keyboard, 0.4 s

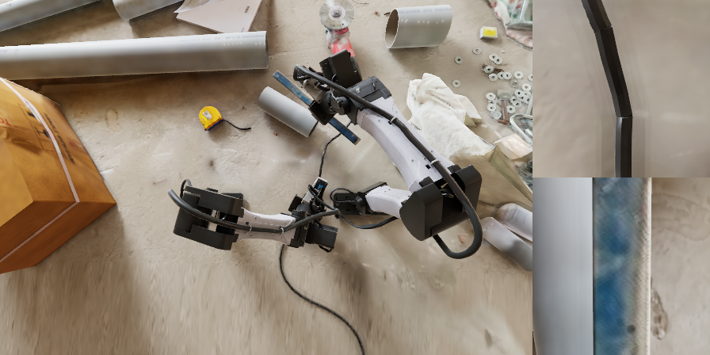R 78 711 292, -30 90 30, 67 -2 74, 24. L 70 828 38, 29 77 58, 89 1 -45, 7. Camera 849, -10 99 12, 100 10 0

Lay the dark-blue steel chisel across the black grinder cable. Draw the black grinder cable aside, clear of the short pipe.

R> d3 f1 s45 q7 x24 L> x7
